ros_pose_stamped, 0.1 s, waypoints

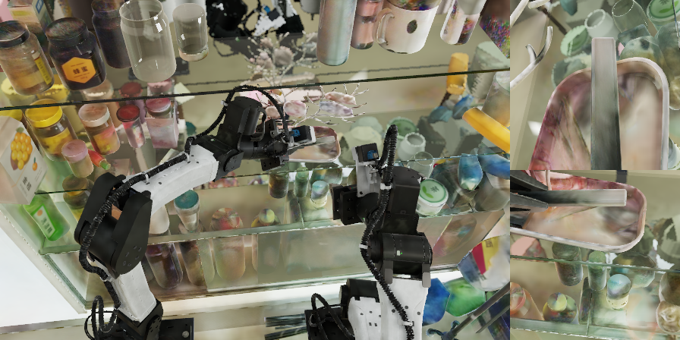R 183 -214 373, 88 13 -46, 15 -99 -1, 72. L 334 -131 332, 36 -83 -43, -85 -10 -52, 12. Camera -311 6 1058, 62 -4 -78, -7 -100 -1
right_pose: {position: {x: 0.1830, y: -0.2137, z: 0.3727}, orientation: {x: -0.853, y: -0.062, z: -0.517, w: 0.041}}
right_gripper: {position: 0.0720}
left_pose: {position: {x: 0.3335, y: -0.1310, z: 0.3324}, orientation: {x: 0.534, y: -0.655, z: 0.515, w: 0.145}}
left_gripper: {position: 0.0122}

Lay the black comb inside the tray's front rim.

right_pose: {position: {x: 0.1826, y: -0.2131, z: 0.3727}, orientation: {x: -0.852, y: -0.064, z: -0.518, w: 0.041}}
right_gripper: {position: 0.0722}
left_pose: {position: {x: 0.3313, y: -0.1305, z: 0.3225}, orientation: {x: 0.519, y: -0.687, z: 0.489, w: 0.144}}
left_gripper: {position: 0.0051}
